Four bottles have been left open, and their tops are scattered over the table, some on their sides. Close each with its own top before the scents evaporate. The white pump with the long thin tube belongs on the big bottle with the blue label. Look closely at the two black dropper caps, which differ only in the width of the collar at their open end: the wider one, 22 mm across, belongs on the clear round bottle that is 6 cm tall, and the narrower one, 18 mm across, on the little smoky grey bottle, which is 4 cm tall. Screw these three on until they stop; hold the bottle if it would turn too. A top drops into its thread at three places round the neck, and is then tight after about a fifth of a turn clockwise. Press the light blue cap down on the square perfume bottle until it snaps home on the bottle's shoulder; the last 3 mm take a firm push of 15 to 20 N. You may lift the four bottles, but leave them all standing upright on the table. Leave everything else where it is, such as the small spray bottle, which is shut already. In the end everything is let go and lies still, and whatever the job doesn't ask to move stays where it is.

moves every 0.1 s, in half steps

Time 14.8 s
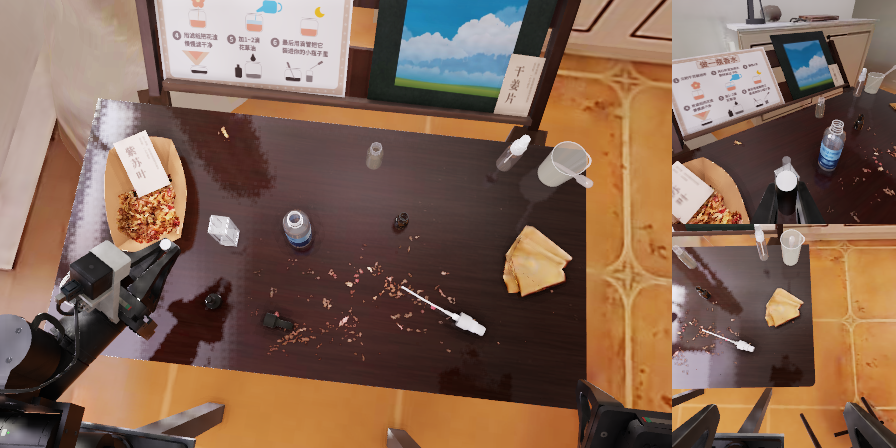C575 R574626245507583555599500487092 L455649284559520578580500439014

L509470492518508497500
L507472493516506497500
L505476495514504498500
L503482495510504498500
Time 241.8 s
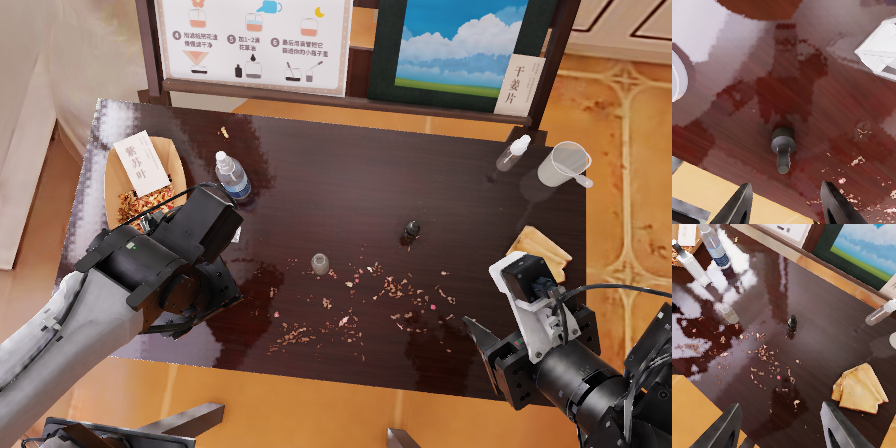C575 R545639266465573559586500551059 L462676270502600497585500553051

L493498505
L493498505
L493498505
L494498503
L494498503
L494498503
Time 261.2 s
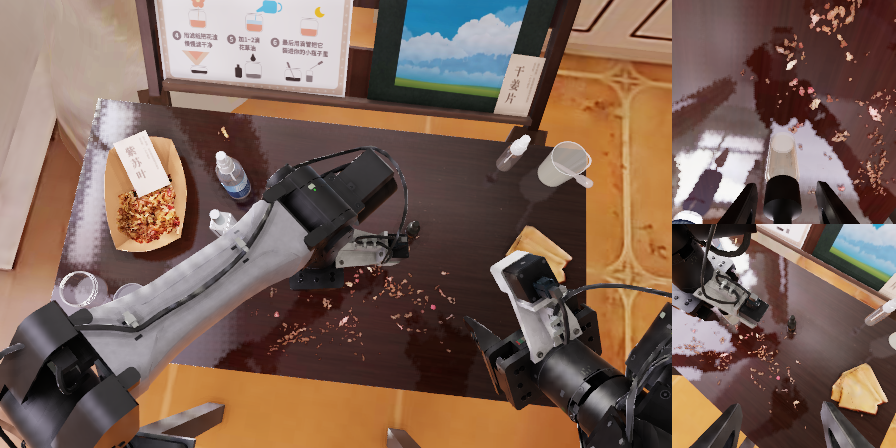C575 R545639266465573559586500550059 L497677284499600499502499400043

L510474509508558497500
L510474509507558495500
L510470509505544495500
L509464507506528497500
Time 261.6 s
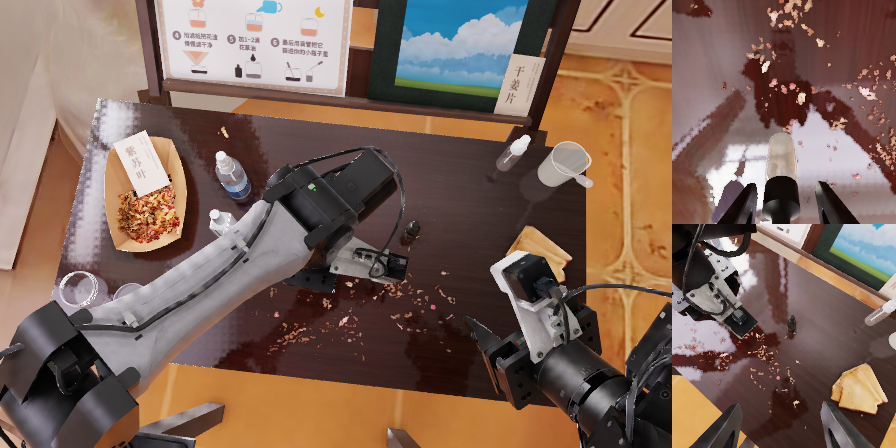C575 R545639266465573559586500550059 L497677284499600499478499402043

L507452507506514497500
L507440505504508497500
L502440502
L497446496
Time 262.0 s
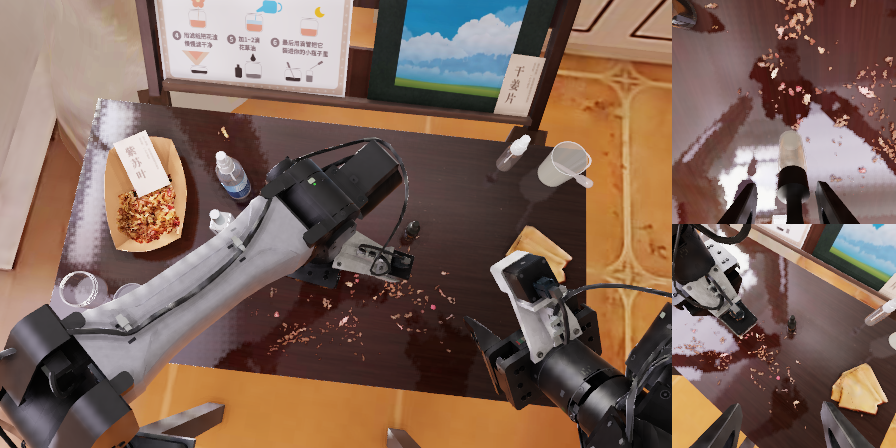C575 R545639266465573559586500550059 L499673286501600501474501403043

L493458493
L493462493
L495464495
L495466497
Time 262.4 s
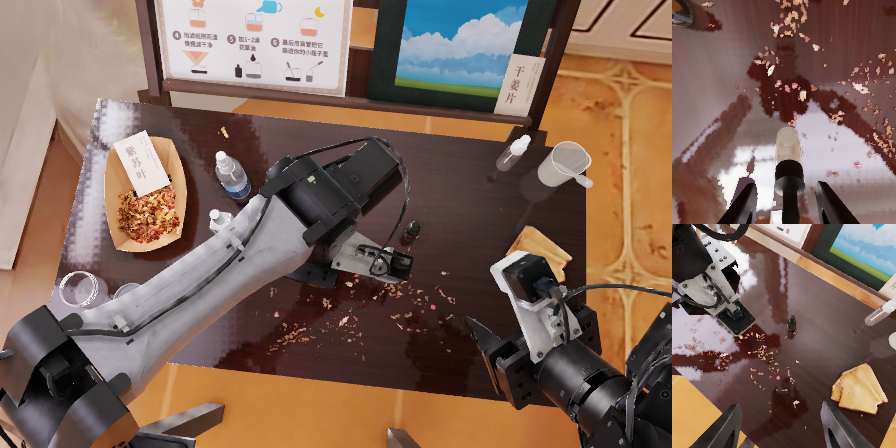C575 R545639266465573559586500550059 L498672285500600500474500404043

L497466496
L497466496
L497466496
L497466496
L497466496
L497470496
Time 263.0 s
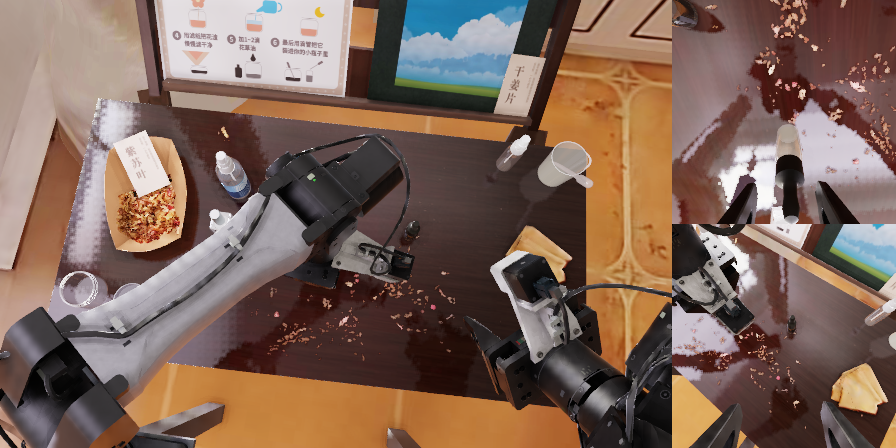C575 R545639266465573559586500550059 L499670285500600500473500404043

L495478497
L495484497
L498484498
L500484500
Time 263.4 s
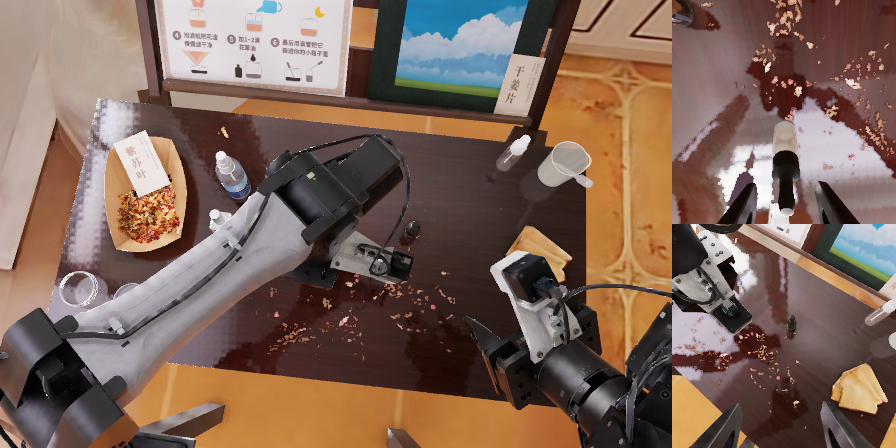C575 R545639266465573559586500550059 L498670285499600499473499404043

L500484500
L500484502
L500484502
L500484502
L502484502
L502484502
L500486502
L500486500
L500488500
L500488500
L500488500
L500488500
L500488500
L500488500
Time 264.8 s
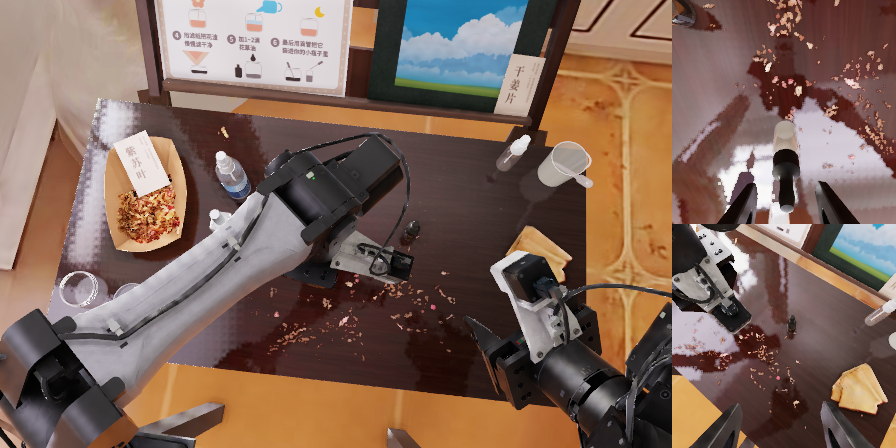C575 R545639266465573559586500550059 L498669285499600500473500404044

L500490500
L500494500
hold
hold
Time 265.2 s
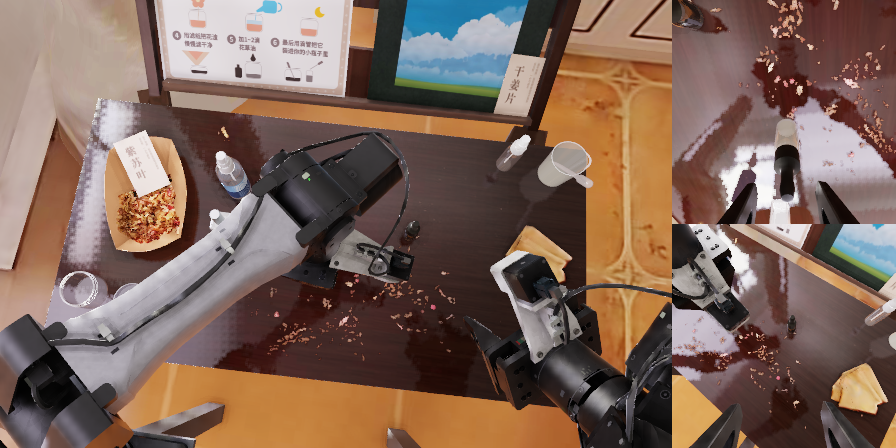C575 R545639266465573559586500550059 L498668285500600501473501404044

hold
L500502498498456500500
L500502498498414500500
L500502500498376500500
L500502500498358500500
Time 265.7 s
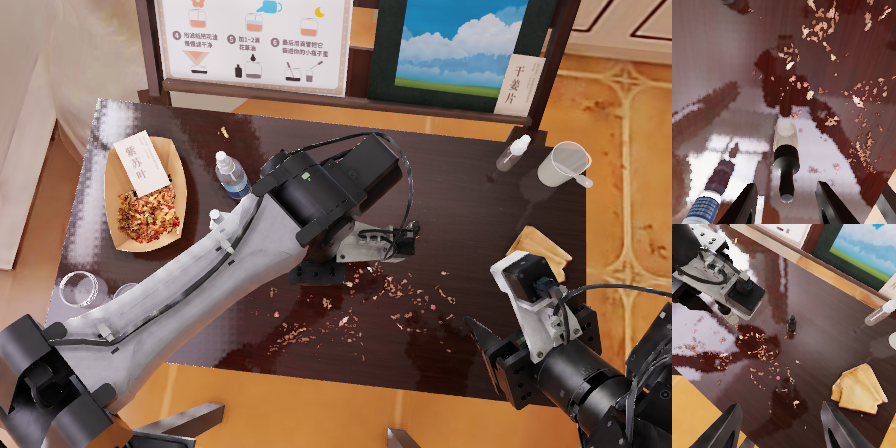C575 R545639266465573559586500550059 L498668285500600500509500400044

L502502500498348500500
L502502500498342498500
L502502500498340498500
L502502502498338498500
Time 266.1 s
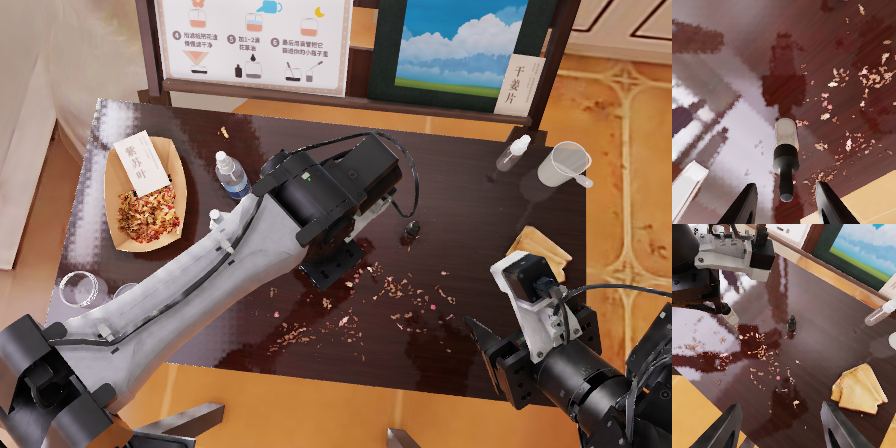C575 R545639266465573559586500550059 L498668284500600499573500432044

L502502500498338498500
L502502500498338498500
L502502500498338498500
L502502500498338498500
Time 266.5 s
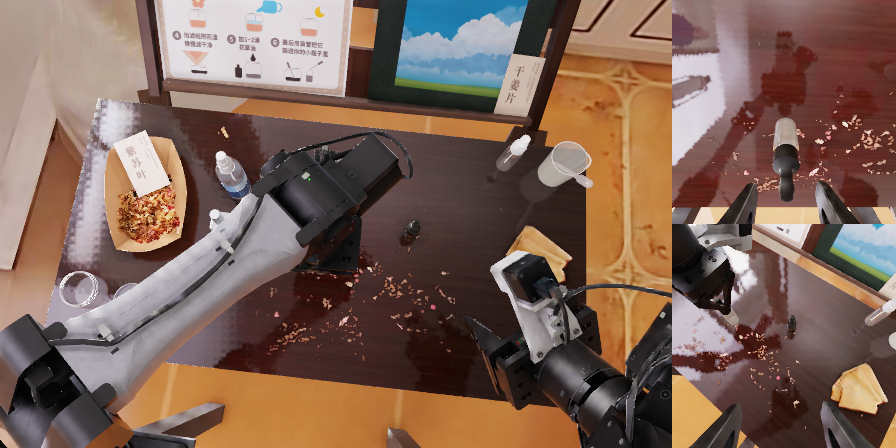C575 R545639266465573559586500550059 L499668284500600499600500501044

L502502500498338498500
L502502500498338498500
L502502500498338498500
L500502500498338498500
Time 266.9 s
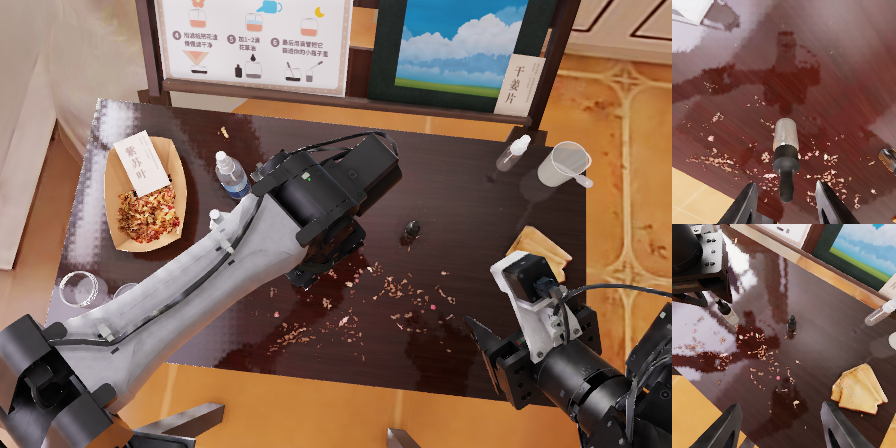C575 R545639266465573559586500550059 L499668285501600499572500569044

L502508500498382498500
L502512502500426498500
L502524500500460500500
L500532500500476500500
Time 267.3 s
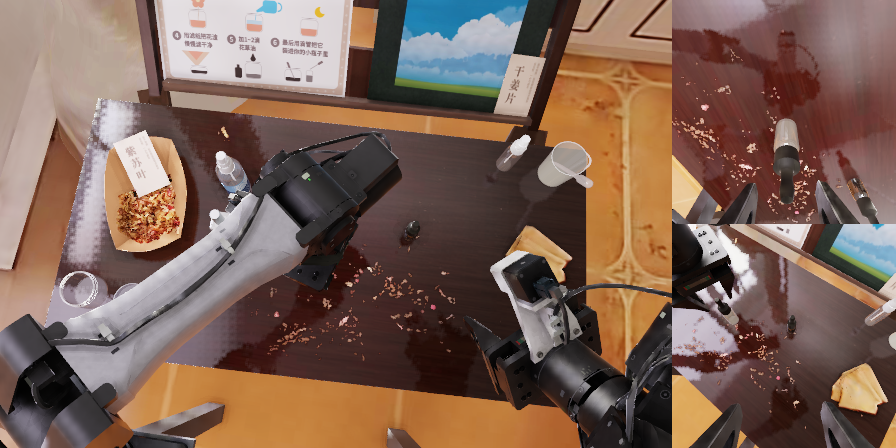C575 R545639266465573559586500550059 L499668285501600498542501591044

L502532502502486500500
L505532503502490498500
L507530507504494497500
L505532507502494500500
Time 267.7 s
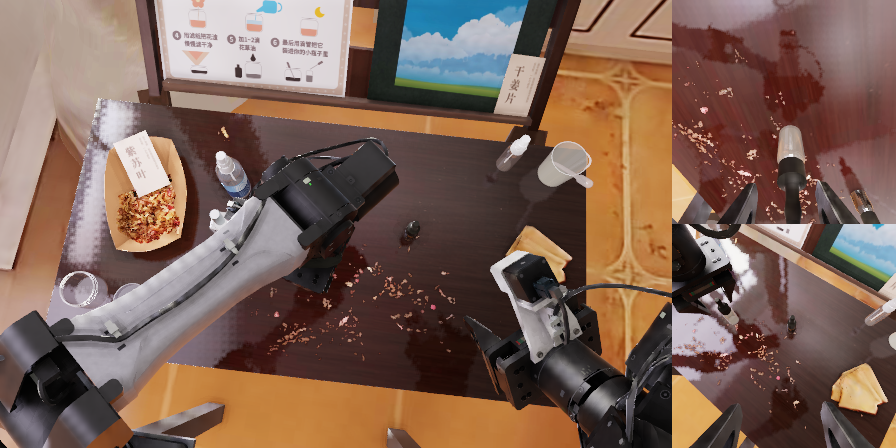C575 R545639266465573559586500550059 L498671284501600498539502592044

L505532505
L503534506
L503532504
L503524504
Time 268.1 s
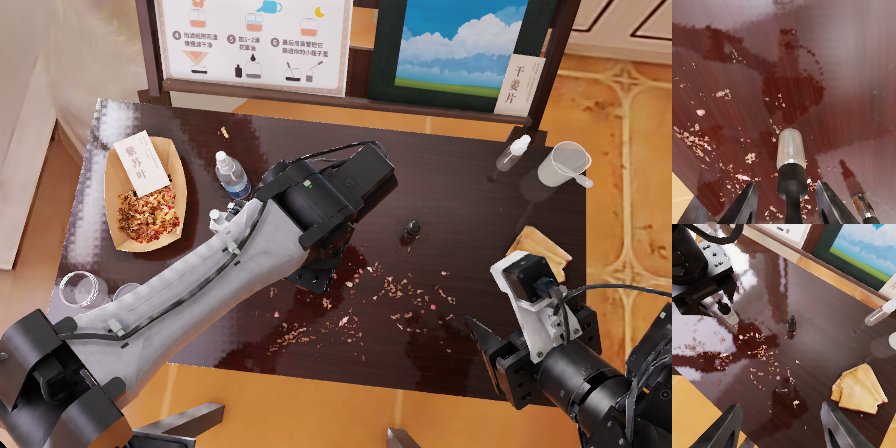C575 R545639266465573559586500550059 L498672284501600498539501592044

L503520504
L503520504
L503520504
L503520504
L503520504
L503520504
L503518504
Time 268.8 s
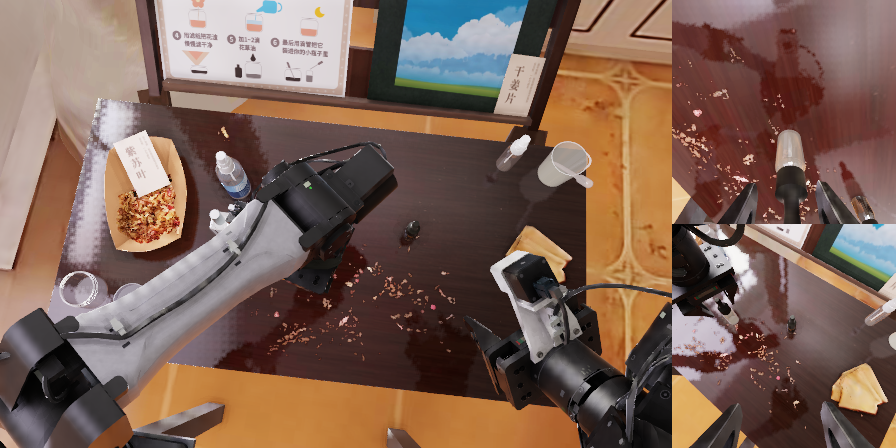C575 R545639266465573559586500550059 L499673285501600499538501593044

L501514504
L500512502
L498510502
L498508500
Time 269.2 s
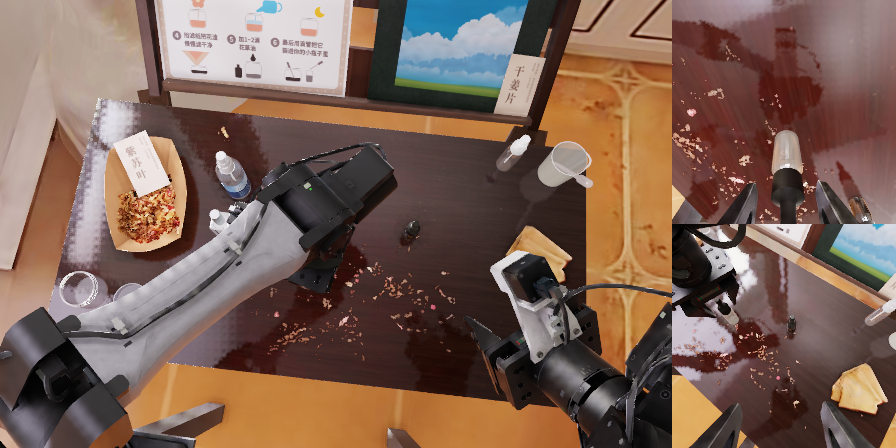C575 R545639266465573559586500550059 L499674285502600499537500593044

L498508500
L498508498
L498508500
L498508498
L496508499
L498508498
L496508501
L498508500
L496508501
L500508500
L504510499
L504510499498500502495
L502510502498500502495
L500510502498500502490
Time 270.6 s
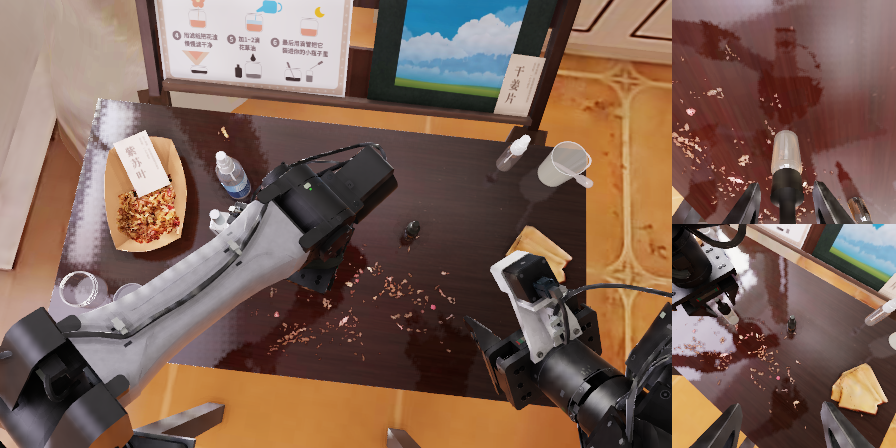C575 R545639266465573559586500550059 L499674285502600499536500593038

L500510502498500502490
L502510502498502502490
L500510502498502502490
L500510500498502502490
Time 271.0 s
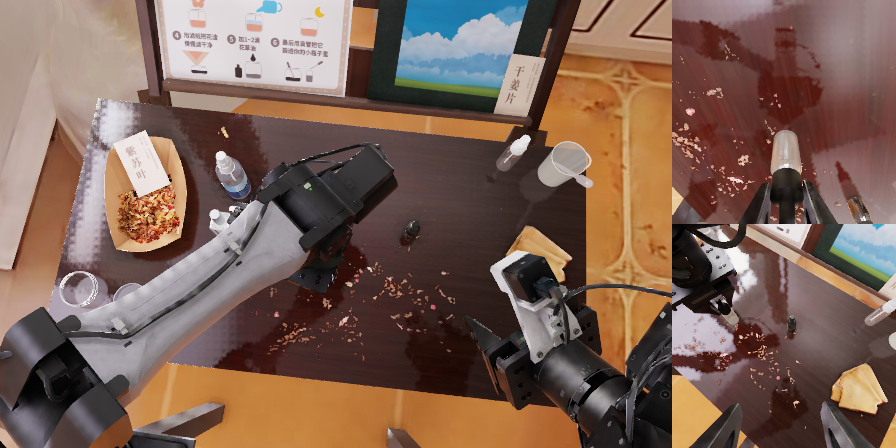C575 R545639266465573559586500550059 L499674285502600500536500593023

L500510500498502502490
L500510500498502502490
L500510500498502502495
L500510500498500502495
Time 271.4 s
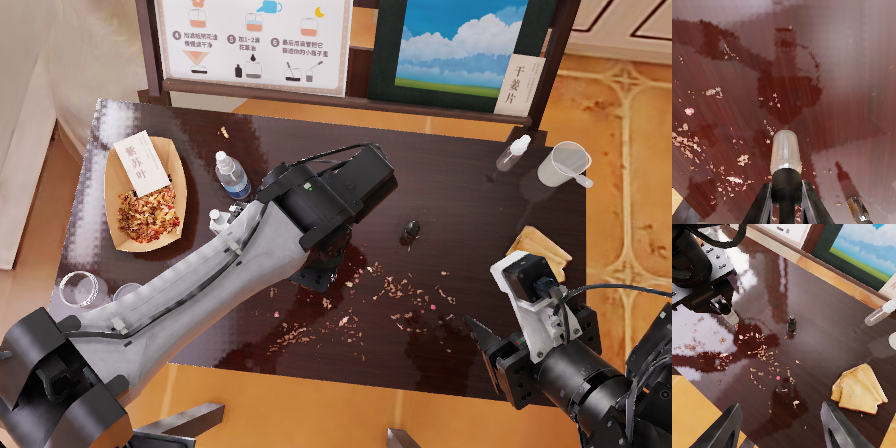C575 R545639266465573559586500550059 L499674285502600500536500593022

L500512500499502504495
L498512498497500505505
L498512498497516505500
L498512500499532504500
L498510500499546504500
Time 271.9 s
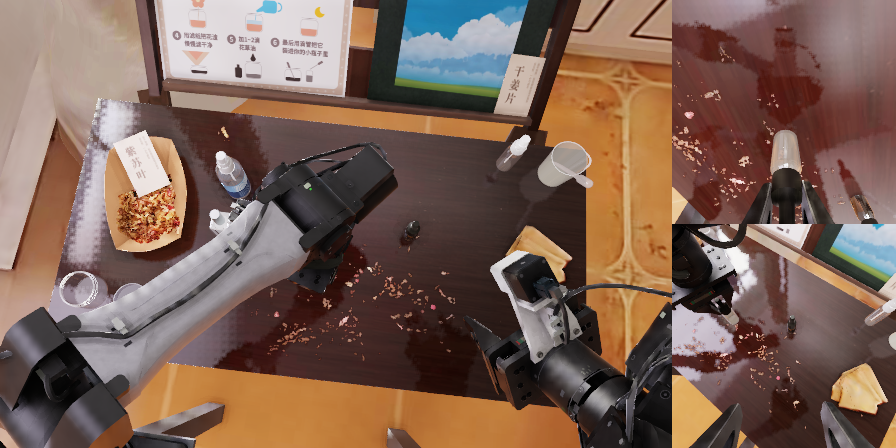C575 R545639266465573559586500550059 L499674285502600500542499591022

L498510500499554504500
L498510500499556504500
L498508500499558504500
L498508500499560504500
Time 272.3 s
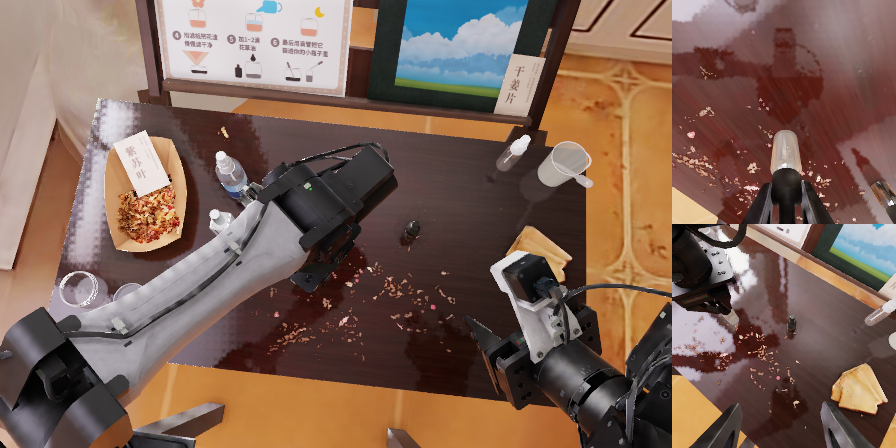C575 R545639266465573559586500550059 L499674285502600499563499578022

L498508500499560504500
L498506500499560504500
L498506502499560504500
L500506502501560504500
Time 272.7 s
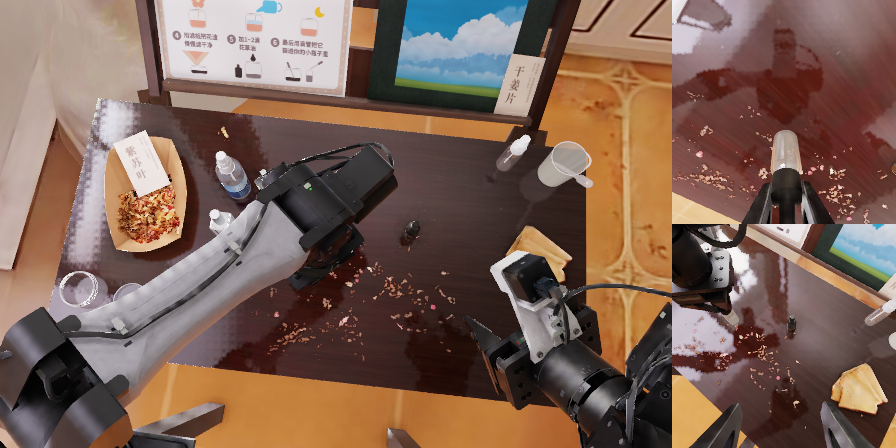C575 R545639266465573559586500550059 L499674285502600499581499558022

L500506502501560504500
L500504502501560504500
L500504502500562502500
L500504502500562502500
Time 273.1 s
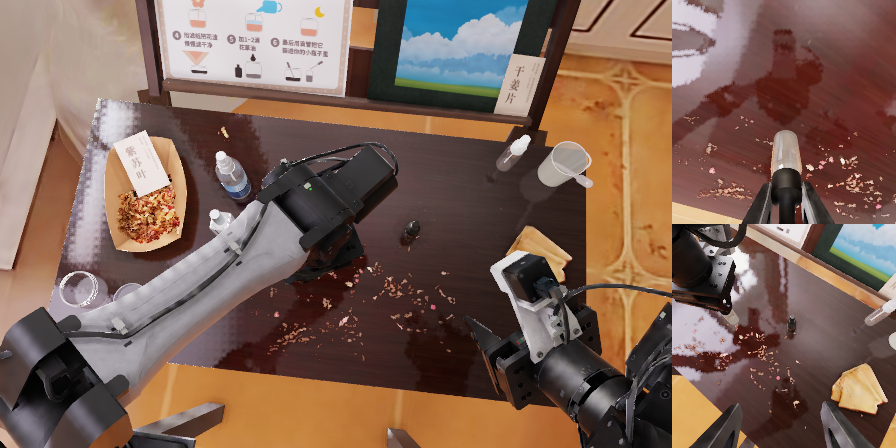C575 R545639266465573559586500550059 L499674285501600499594499534022

L500502502500562502500
L500502502500560502500
L500502502500560502500
L502502502500560502500
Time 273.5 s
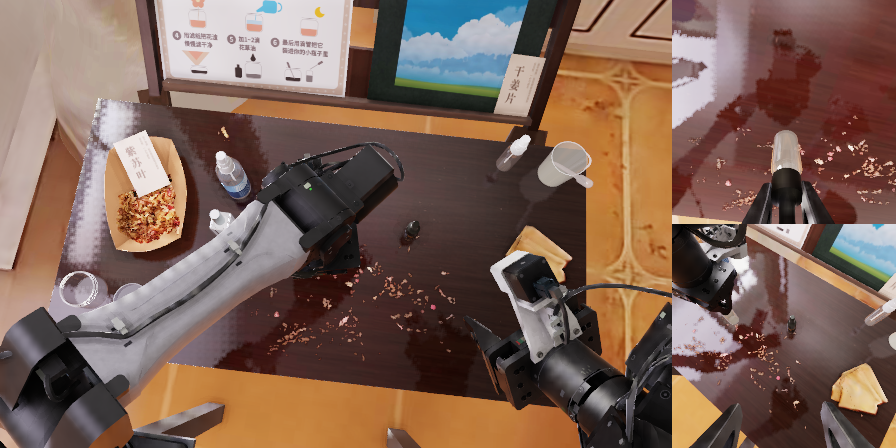C575 R545639266465573559586500550059 L499674285501600499600499508022

L502500502500562502500
L503500504500562502500
L503500504502560502500
L503498504502560502500
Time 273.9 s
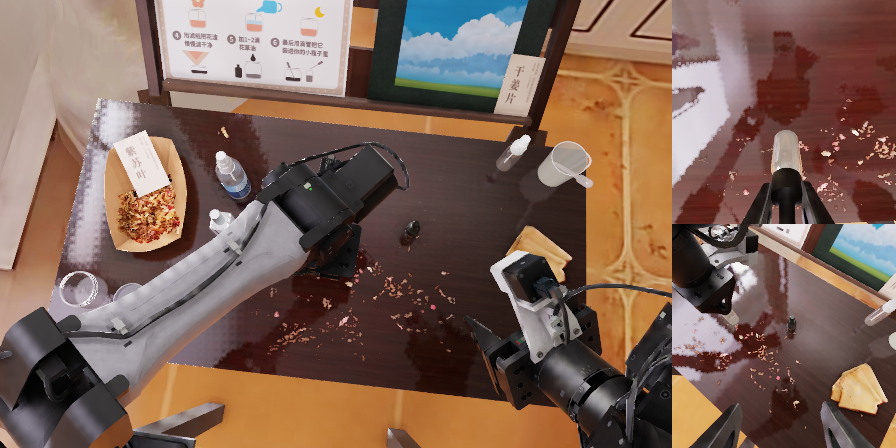C575 R545639266465573559586500550059 L499674284501600500598499481022

L503498504502560502500
L503498506502560502500
L503496506502562502500
L503492504500546502500
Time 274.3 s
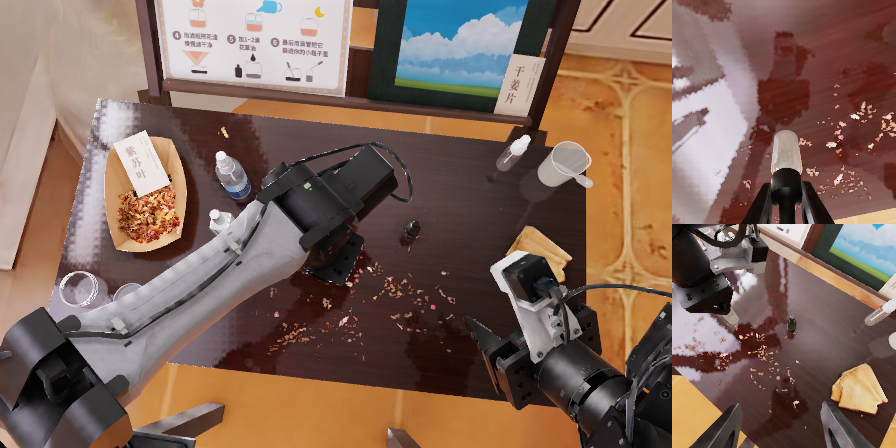C575 R545639266465573559586500550059 L499674284501600500590500456022

L503486504500530502500
L501474504500516502500
L500464502498510502500
L498464498497508505500
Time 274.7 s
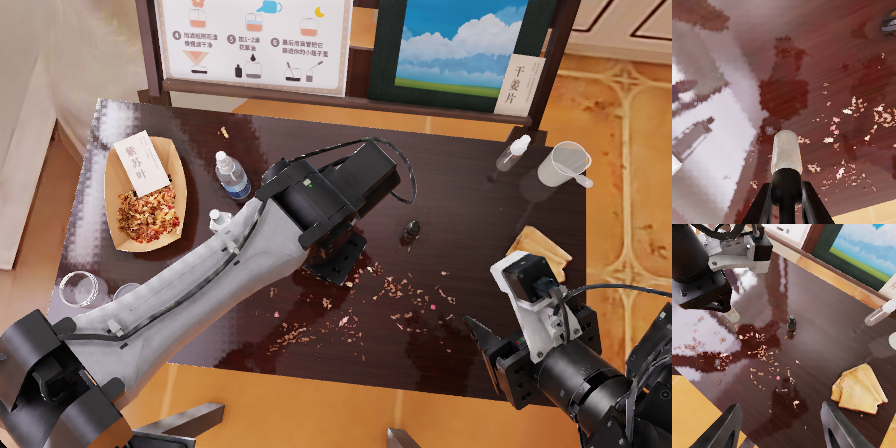C575 R545639266465573559586500550059 L500671285501600501586499449022

L495468495495506505500
L490482491495506505500
L490490491495504505500
L493494493495504505500
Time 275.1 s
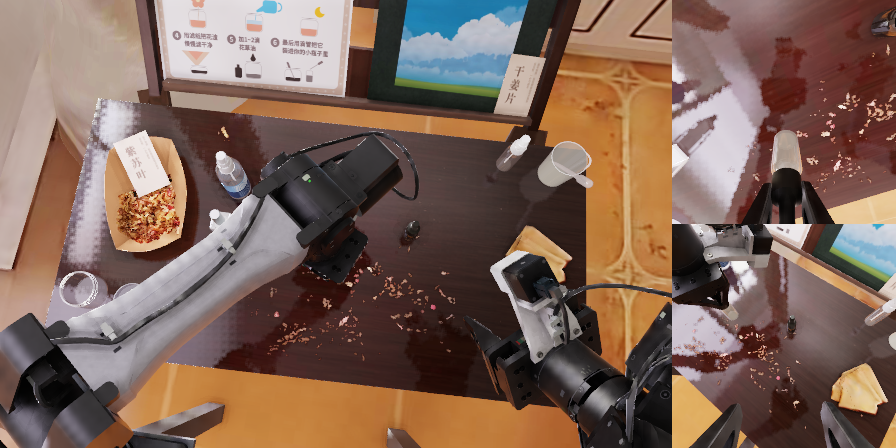C575 R545639266465573559586500550059 L499669285501600501586500448022

L495494493497504505500
L495494495497504505500
L495494495496504503500
L495494497
L495494497496504503500
L497494494496504503500
L497494494496504503500
L497494494496504503500
L497494494496504503500
L497494494496504503500
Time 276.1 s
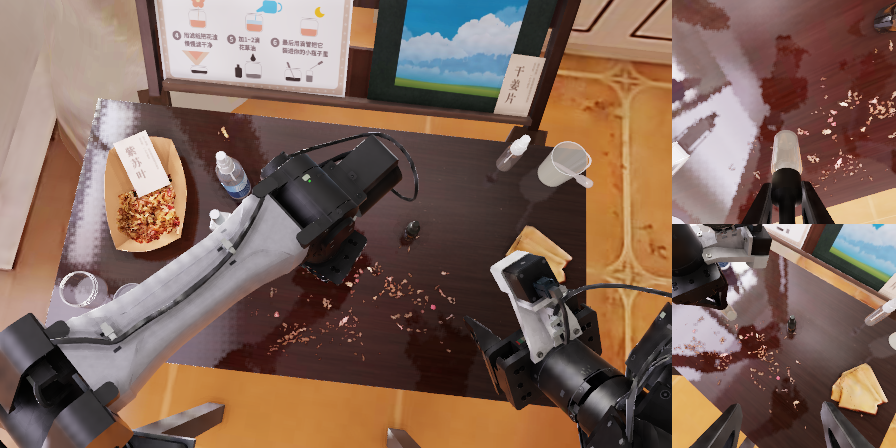C575 R545639266465573559586500550059 L499669285500600500585500448022

L497494496
L500496498
hold
hold
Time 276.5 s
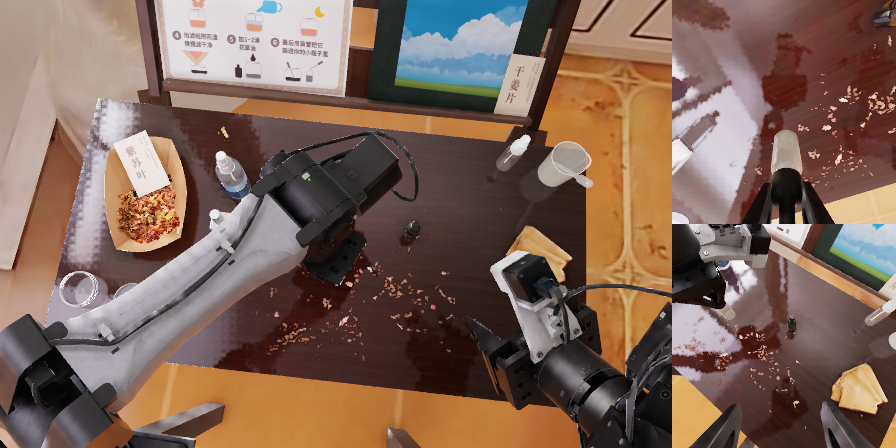C575 R545639266465573559586500550059 L499668284500600500585500447022

hold
hold
hold
hold
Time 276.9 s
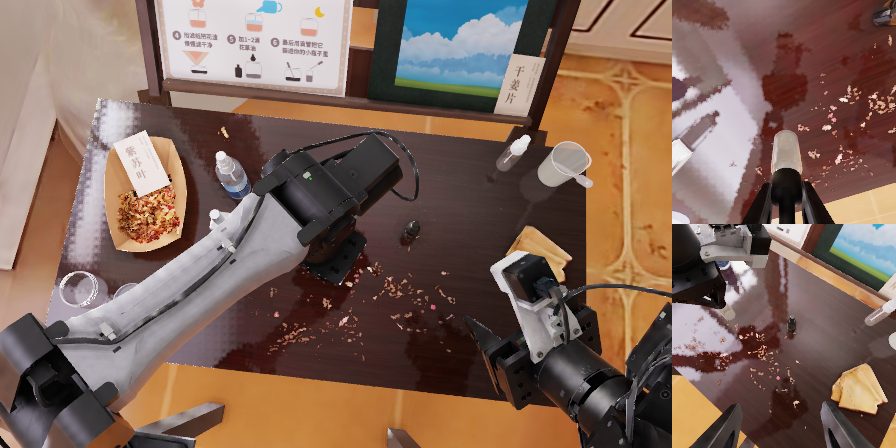C575 R545639266465573559586500550059 L499668284499600499585500447022

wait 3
R492498503504500499500 L504488501499494494500
R485498507508498501500 L506476501498488488500
R466492514523494502500 L503458504499478480500
R448488519535488504500 L495444507498468476500
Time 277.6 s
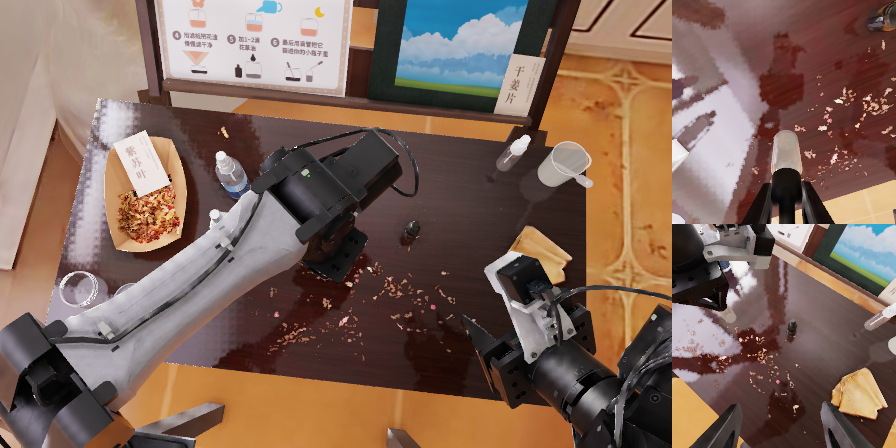C575 R543639266464571561585498552059 L499667285502600498586497450022

R437482525545484505500 L489426510499458472500
R438476532552482506500 L489410510501454467500
R441474536554482505500 L491400508502452463500
R444470540554482507500 L493398505500452462500
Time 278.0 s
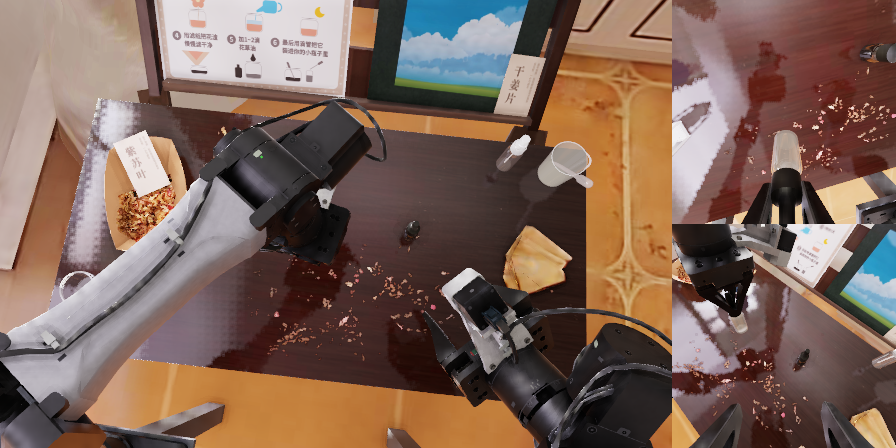C575 R533640268457556570580488559059 L497659287514599498594486469022

R446466539556480507500 L493400505500452462500
R446462539556480509500 L495402505498454462500
R445460537556478509500 L495402507498454462500
R445456535559476511500 L495398507497454460500
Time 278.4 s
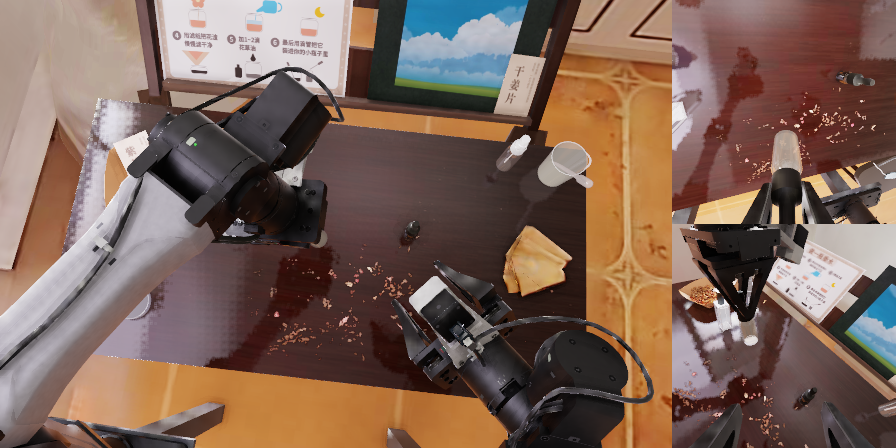C575 R524640272447539575574478564059 L495648290527596501596473490022

R445452533559476511500 L495398507497456458500
R444452531559474511500 L495398505497456458500
R442450530559472511500 L497418505498464462500
R444454530557472513500 L501438504499470468500
